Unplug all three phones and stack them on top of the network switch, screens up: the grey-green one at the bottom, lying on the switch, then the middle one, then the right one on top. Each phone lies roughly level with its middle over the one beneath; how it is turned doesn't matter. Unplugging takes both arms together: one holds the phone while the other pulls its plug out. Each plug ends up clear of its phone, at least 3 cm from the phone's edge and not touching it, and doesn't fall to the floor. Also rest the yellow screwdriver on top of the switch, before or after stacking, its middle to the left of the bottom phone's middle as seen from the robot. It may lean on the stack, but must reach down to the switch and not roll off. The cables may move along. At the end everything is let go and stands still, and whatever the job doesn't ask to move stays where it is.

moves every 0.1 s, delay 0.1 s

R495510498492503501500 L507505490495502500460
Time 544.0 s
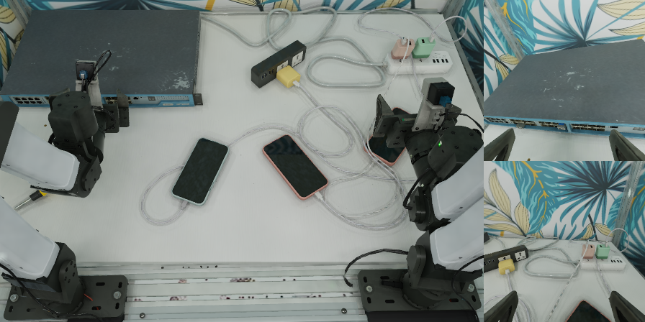C559 R575643373495504600600498505094 L420651384480526595597521514093

R490520496484506502500 L513511479490503499460
R486526492479510502500 L517516469486504499460
R489535489474514502500 L519519465484504498476
R488536490472516502500 L516521464483503498486
R485528490473516502500 L515521464483502499500
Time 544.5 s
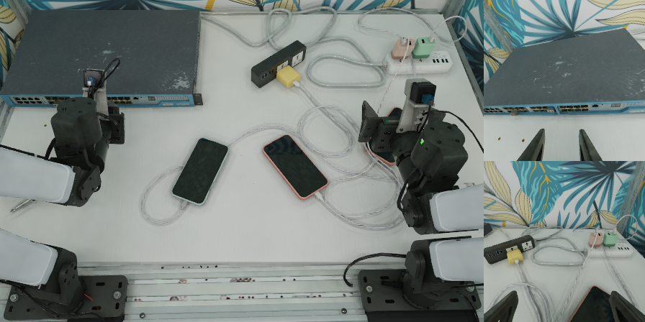C559 R568645370497516599600500503094 L425652377486534593597521507033

R478518490475514502500 L515518465485502499500
R475513489477513502500 L514517466486502499500
R486513490481512501500 L507516474488500500500
R485512488482512501500 L505515475489499500500
R481511488481511501500 L506513475489500500500
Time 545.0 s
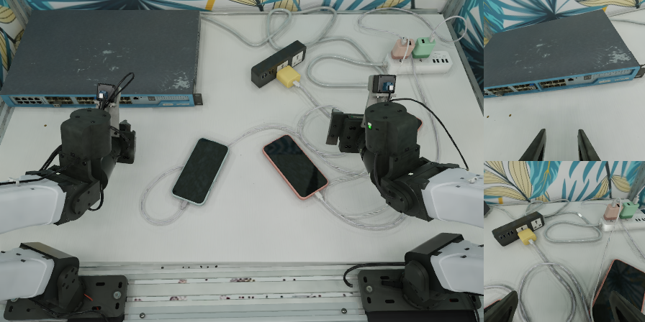C559 R554651367503544590600503495094 L434655366494547588598519496031

R477505490484508501500 L507509478492500500500
R475501491485508502500 L507506478492500499500
R475503490483509502500 L508507478492500500500
R475503490484508501500 L507505480493500500500
R472501490484508501500 L509502481494500499500
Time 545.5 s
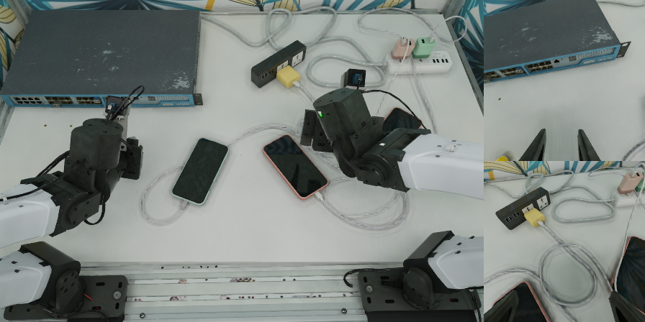C559 R542652365506560580599504490094 L439657358499555584598517490031

R472501489483508501500 L509501481494499499500
R473501490484507501500 L509498484495499498500
R471500490484507501500 L510496485495499498500
R468501488482506501500 L510495484495499498500
R469501489483505501500 L510495485496500498500
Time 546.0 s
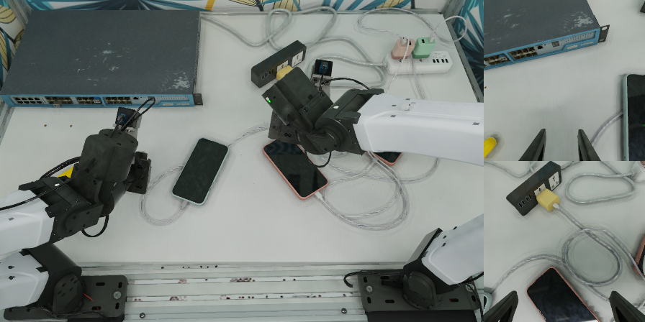C559 R527652363508576565598505483094 L445659350504562578598514483031

R467501489482505502500 L511496485496500498500
R467502487481506502500 L512497485495500498500
R468502488482505501500 L512496486496500498500
R466504486482505501500 L512497486496501497500
R467507485481505501500 L512500485495501498500
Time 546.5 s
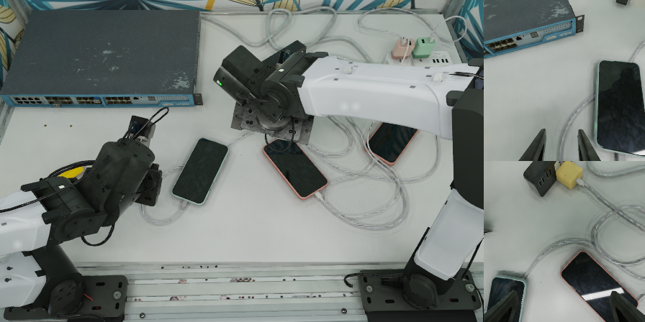C559 R510652363506587548597506477094 L452659343511567574597510476031

R471506486482504500500 L511500487496501498500
R469510486481504500500 L514501486496501497500
R469512485480504500500 L514504485495501497500
R473512486482504500500 L512503487495501498500
R474516484481504500500 L511504488495501498500
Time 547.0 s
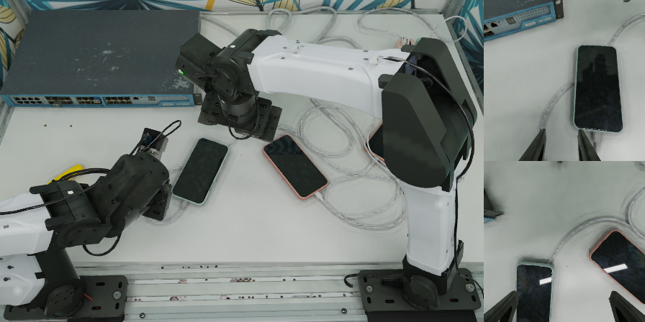C559 R495655363503595530595506471094 L458662337517571568595506470031

R478517483481504499500 L512505489495501498500
R477516485482503499500 L513506488495502498500
R486513485486502498500 L510503492497501498500
R490510485488501498500 L508502494498500497500
R492507486489501498500 L507502495498500498500
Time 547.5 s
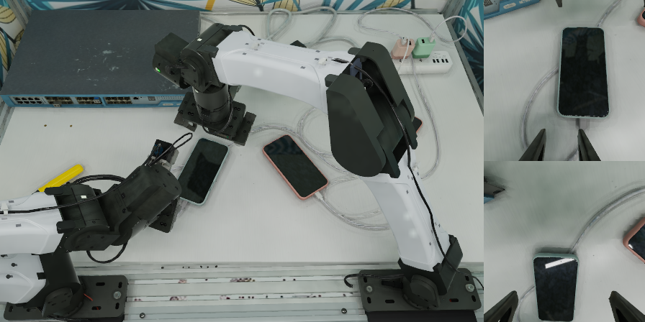C559 R484661361501599513594504466094 L461665332520576563594504466031

R490506489491501498500 L507503494498501498500
R492508490492501498500 L506503495
R496509489492501497500 L505502496498500498500
R496507489493500497500 L504503496
R495506491493500497500 L503504496498500499500
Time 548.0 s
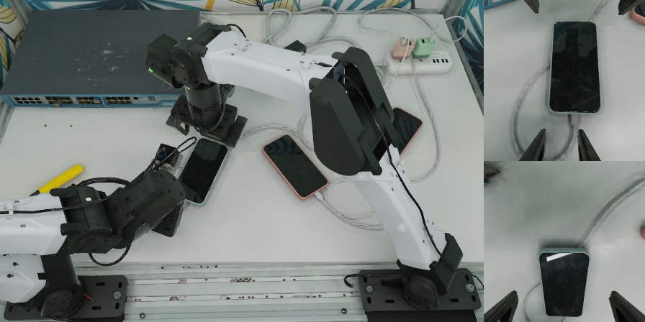C559 R479664361499600505593503464094 L463667330522577560593502464031

R496506491494500497500 L504504496
R497506491494500497500 L503503496499501499500
R501505490495500496500 L502503497
R502503491496500496500 L500502498
R504502491497500496500 L499502499
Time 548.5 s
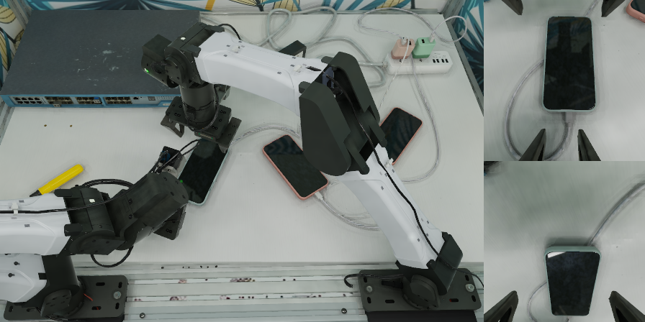C559 R477665361498600502593503463094 L464668329523578559593500463031

R504502491497500496500 L499502499
R504502491497499496500 L499502499
R504502491497499496500 L499501499
R503502493498499497500
R502502495
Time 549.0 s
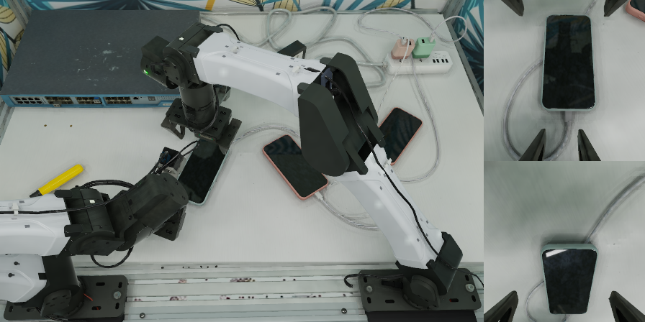C559 R477665359500600500593500463094 L465668329523578558593500463031

R501501498
hold
hold
hold
hold
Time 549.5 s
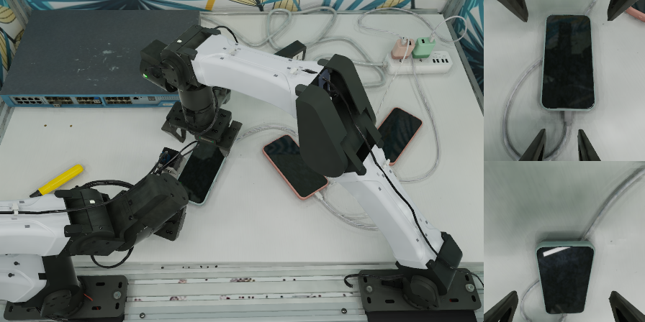C559 R478666358501600499593498463094 L465668329523578558593500463031

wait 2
R497507497 L504504504
R494515493501501502500 L510508507501501499500
R494522491 L514510508502501498500
R495525490 L516509509503502496500
R494517496502500503500 L513507508503502495500
R495513500502500503500 L510506507502501496500
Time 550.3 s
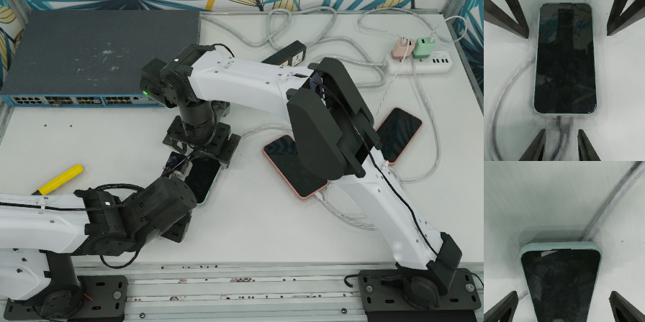C559 R477674355503600497593496463094 L466673329522579558593501463031

R498510501 L507506505501501497500
R500510500 L505506504
R502507499 L503506503500501499500
R501502500 L501506502
L502503503
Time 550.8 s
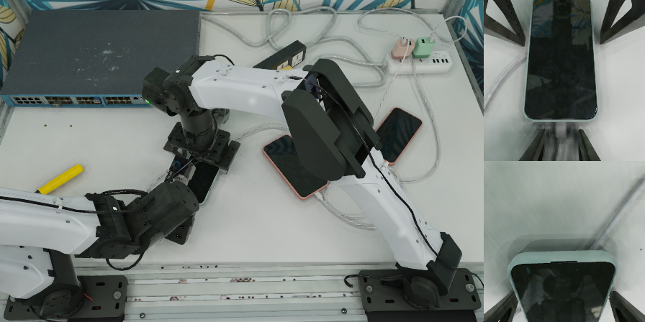C559 R477678354502600498593497463094 L467676330523578558593501462031

L501501502
L500501502
hold
R500500500500500500469 L500501501499501500469
R500500500500500500469 L500501501499501500469
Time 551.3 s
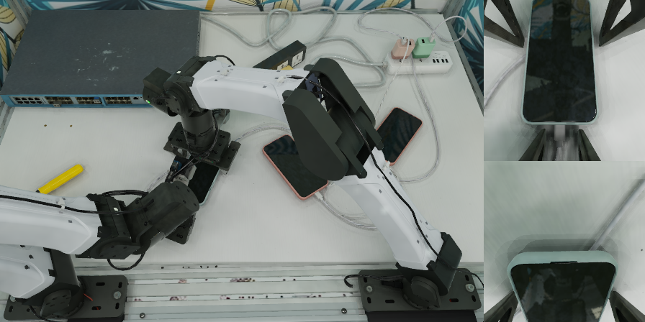C559 R477678355501600499593499463087 L468677330524577559593501462022

R502499499500500499483 L500502500499501500488
R502500499499500499489 L501502499499501500492
R501500498499500499489 L501501499499501500492
R501500498499499499489 L501501499499501500492
R502502502 L498502497499500501492
R504504506 L496502494
R505505509 L491503487499498501492
R506506511 L487503481498498502492
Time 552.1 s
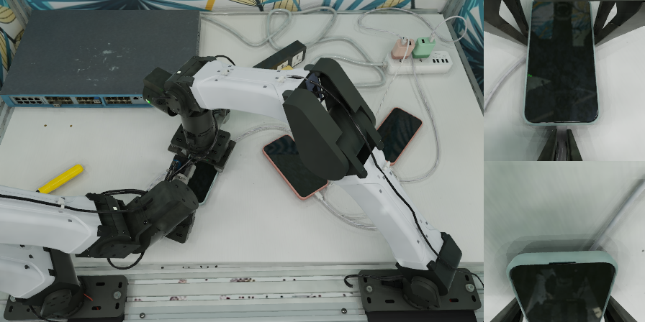C559 R477678355501600499593499462075 L467677331524577559593500462009

R505506510 L484503476498497502492
R505506513 L482504474497497503492
R506507517504500498490 L482506476497497504492
R508507522505500498490 L483507478497499504492
R509508526507501498490 L484507479497500504492
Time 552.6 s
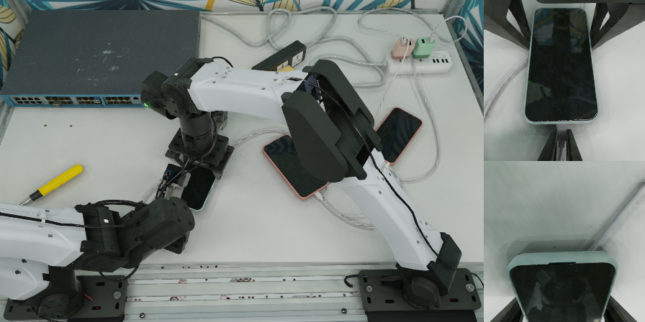C559 R476677350500600492593497465075 L467675325526575561593498463009

R510508528507501497490 L485508479497501505492
R511508531509501497490 L486509482496501505492
R510505529508502498490 L488508489497500505492
R505501520506501498490 L492503496499498502492
R501498508503500499490 L496500498
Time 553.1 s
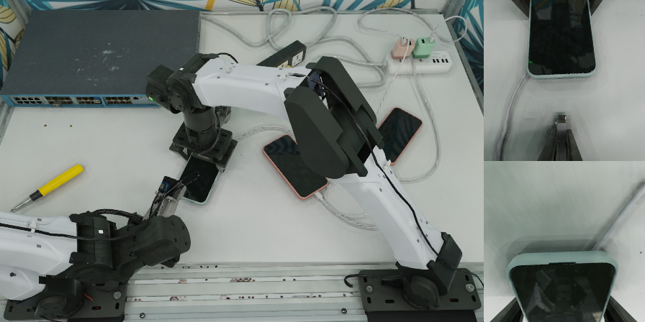C559 R478678355500600496593499463075 L464677320525578558592500461009

R498496501 L496499498
R498496500 L496499498
R498496500 L497499499
R498496500 L497500500
R498496500 L497500500
